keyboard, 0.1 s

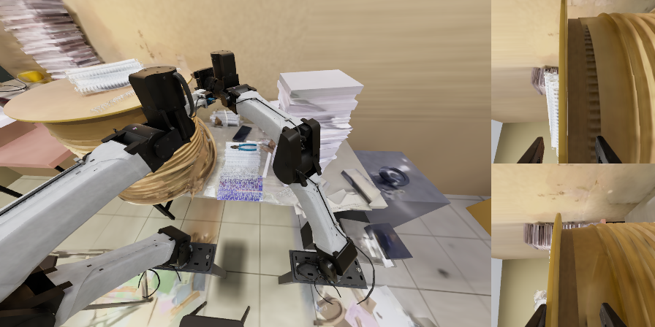R -197 183 589, -75 4 66, 1 100 -4, 45. L -237 166 406, -53 3 85, 0 100 -3, 45. Camera 566, -3 74 67, 100 3 0

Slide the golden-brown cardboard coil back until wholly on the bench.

R> r2 s7 e1 L> a4 r1 s5 e2
